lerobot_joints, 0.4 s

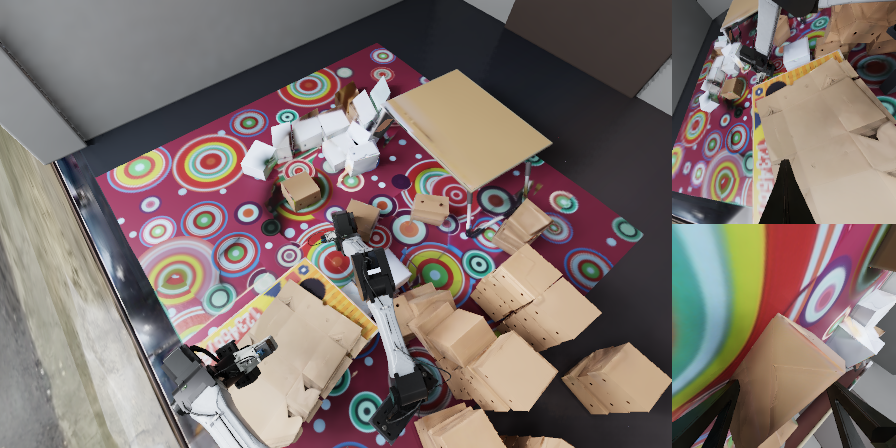R joints -30 169 121 -1 23 -97, 522 -518 52, 33 -64 -69, 73 -29 62, 91. L joints 3 100 81 -64 49 110, 347 37 369, 13 -75 -65, -91 17 -37, 0. Camera 85 36 1260, 35 -37 -86, -72 -69 0
{"right_j1.pos": -30.0, "right_j2.pos": 168.8, "right_j3.pos": 121.3, "right_j4.pos": -1.4, "right_j5.pos": 23.4, "right_j6.pos": -97.1, "right_grip.pos": 99, "left_j1.pos": 3.0, "left_j2.pos": 100.1, "left_j3.pos": 81.4, "left_j4.pos": -64.1, "left_j5.pos": 49.3, "left_j6.pos": 109.8, "left_grip.pos": 0}

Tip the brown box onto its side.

{"right_j1.pos": -32.0, "right_j2.pos": 168.0, "right_j3.pos": 113.8, "right_j4.pos": 10.8, "right_j5.pos": 17.9, "right_j6.pos": -107.6, "right_grip.pos": 98, "left_j1.pos": 3.0, "left_j2.pos": 100.1, "left_j3.pos": 81.4, "left_j4.pos": -64.1, "left_j5.pos": 49.3, "left_j6.pos": 109.8, "left_grip.pos": 0}
